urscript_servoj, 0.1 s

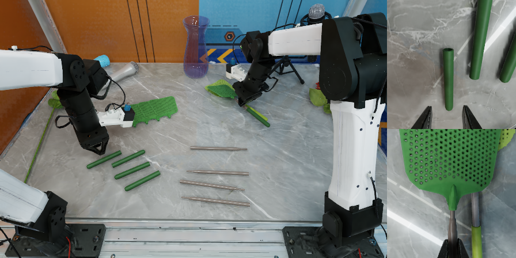R joints 16 123 94 -48 -4 -16, 438 -163 39, 20 14 -97, 55 -84 -1, 9. L joints -12 82 53 -61 0 45, 220 261 62, -1 0 -100, -83 -55 1, 31. Camera -157 -1 541, 68 1 -73, 1 -100 0
servoj([0.2804, 2.1390, 1.6452, -0.8460, -0.0745, -0.2796]) # right
rq_move(231) # right
servoj([-0.2077, 1.4377, 0.9184, -1.0733, -0.0020, 0.7876]) # left
rq_move(171) # left

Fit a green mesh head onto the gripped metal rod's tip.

servoj([0.2825, 2.1919, 1.6799, -0.8244, -0.0690, -0.2735]) # right
rq_move(255) # right
rq_move(169) # left
